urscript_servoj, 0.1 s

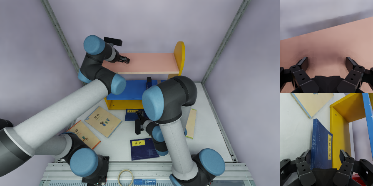R joints -149 -51 150 -245 -87 -71, 322 61 72, 68 47 -56, 64 1 77, 62. L joints -216 -106 113 -140 -79 -12, 519 153 432, 65 -23 -73, -34 -94 0, 78. Camera -133 32 898, 64 1 -77, 0 -100 -1
servoj([-2.6029, -0.8900, 2.6213, -4.2713, -1.5129, -1.2399]) # right
rq_move(69) # right
servoj([-3.7719, -1.8427, 1.9731, -2.4368, -1.3788, -0.2111]) # left
rq_move(20) # left

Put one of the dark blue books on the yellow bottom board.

servoj([-2.5526, -0.7155, 2.5923, -4.5842, -1.6086, -1.3068]) # right
rq_move(68) # right
servoj([-3.7736, -1.8394, 1.9832, -2.4291, -1.3800, -0.2117]) # left
